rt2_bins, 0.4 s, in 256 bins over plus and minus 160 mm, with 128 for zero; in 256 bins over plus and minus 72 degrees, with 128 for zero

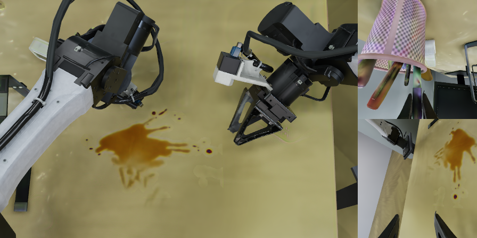R 167 -96 126, -33 86 -39, 64 -10 -76, 45. L 397 117 141, 65 29 -71, -48 87 -9, 12. Camera 5 2 873, 28 -1 -96, -32 -94 -8

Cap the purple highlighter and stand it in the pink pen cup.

0 128 128 128 128 128 128 128 128 128 126 128 128 128 255
